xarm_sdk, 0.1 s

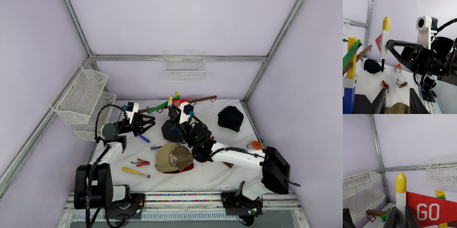R 319 62 385, 83 49 26, 54 -83 -16, 13. L 275 153 340, 17 -98 10, -95 -14 28, 33. Camera -130 74 885, 64 -2 -77, -1 -100 1
right.set_servo_cartesian([318.9, 61.9, 384.8, -31.5, -72.0, -116.7])
right.set_gripper_position(116)
left.set_servo_cartesian([275.1, 152.9, 340.4, 69.3, -72.8, 29.7])
left.set_gripper_position(308)

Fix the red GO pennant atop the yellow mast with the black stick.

right.set_servo_cartesian([337.4, 50.9, 406.8, -19.6, -73.9, -133.1])
right.set_gripper_position(70)
left.set_servo_cartesian([275.1, 152.9, 340.4, 69.4, -72.8, 29.6])
left.set_gripper_position(310)
